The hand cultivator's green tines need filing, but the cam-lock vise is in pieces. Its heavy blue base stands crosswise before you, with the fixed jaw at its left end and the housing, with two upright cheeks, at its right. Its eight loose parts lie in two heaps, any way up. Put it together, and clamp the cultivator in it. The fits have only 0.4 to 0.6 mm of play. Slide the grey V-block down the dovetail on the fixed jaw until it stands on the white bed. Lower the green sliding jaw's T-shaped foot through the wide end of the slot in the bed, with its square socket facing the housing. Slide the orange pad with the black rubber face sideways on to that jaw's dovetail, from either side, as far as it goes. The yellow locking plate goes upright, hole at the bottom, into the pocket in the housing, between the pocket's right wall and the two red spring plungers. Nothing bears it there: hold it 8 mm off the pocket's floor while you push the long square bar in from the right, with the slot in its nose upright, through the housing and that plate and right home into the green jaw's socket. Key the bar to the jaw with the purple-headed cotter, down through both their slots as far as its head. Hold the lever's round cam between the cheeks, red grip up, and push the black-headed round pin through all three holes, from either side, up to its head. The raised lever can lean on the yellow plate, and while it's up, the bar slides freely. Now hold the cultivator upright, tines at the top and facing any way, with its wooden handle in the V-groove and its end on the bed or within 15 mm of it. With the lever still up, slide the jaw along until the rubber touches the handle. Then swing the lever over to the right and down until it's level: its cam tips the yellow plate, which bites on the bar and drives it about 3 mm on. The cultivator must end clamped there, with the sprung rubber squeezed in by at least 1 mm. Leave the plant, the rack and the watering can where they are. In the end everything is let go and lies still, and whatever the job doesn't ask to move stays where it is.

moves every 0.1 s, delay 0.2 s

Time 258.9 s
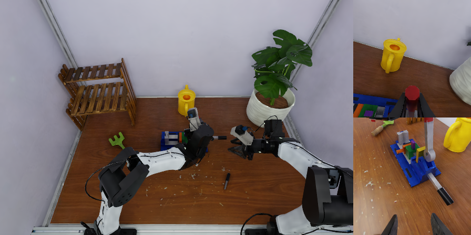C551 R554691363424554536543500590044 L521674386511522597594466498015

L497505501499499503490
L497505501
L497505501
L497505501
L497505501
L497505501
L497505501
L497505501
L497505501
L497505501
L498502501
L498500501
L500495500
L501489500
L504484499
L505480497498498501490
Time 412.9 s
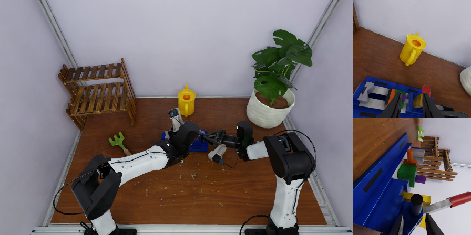C551 R528702380409524534474403500030 L502673381505540591593464510029

R500496492499497502500 L464530492479498499500
R506496489496498503500 L462528492478497499500
R511495485493498504500 L462528490477497498500
R513494484492498504500 L466527490479497498500
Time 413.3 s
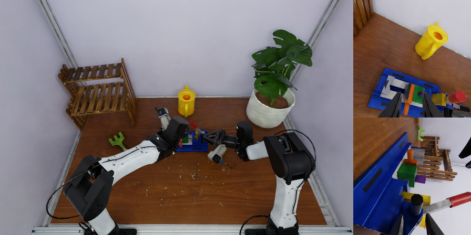C551 R528702380409524534474403499030 L490680381502556583592466521029

R514493481488498506500 L464524491479497498500
R512493478485498507500 L464522491479497497500
R510496476484497507500 L468517492481498497500
R507497474480497507500 L466516493480497496500
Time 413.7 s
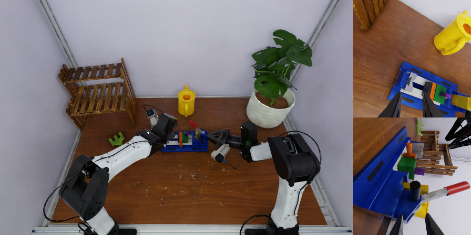C551 R534700381411523539476403503030 L478688380498570571590470532029

R504499473477498508500 L467516492479497496500
R502500473477497508500 L470517492480498496500
R501501473475499508500 L467522491479498497500
R501502474474500509500 L466529489476499498500
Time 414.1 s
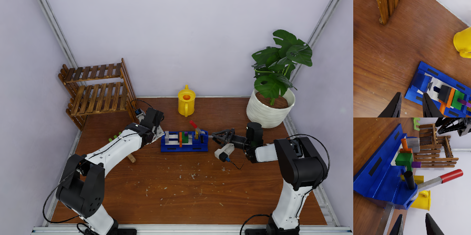C551 R538698379413524542481403516030 L465690381497581559586472543029

R501502475475500508500 L470529489477499498500
R502502476474501508500 L469528489476499498500
R503502477473503508500 L468527488476499497500
R502503477474502508500 L471524488478499497500
